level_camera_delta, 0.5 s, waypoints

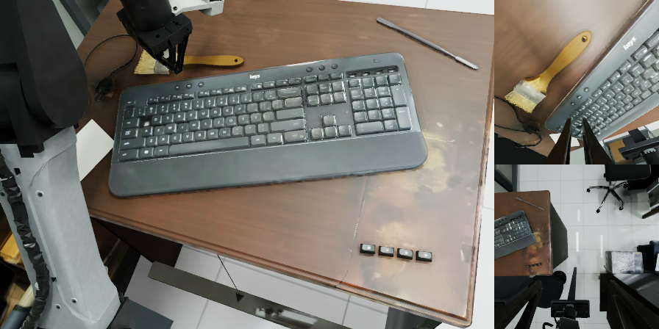R 328 251 109, 15 89 44, 94 2 -35, 93. L -196 474 445, 0 100 -5, 63 -4 -77, 17. Camera 550, -15 87 48, 99 17 0

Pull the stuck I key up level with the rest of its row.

R500500500 L494484443504422503499
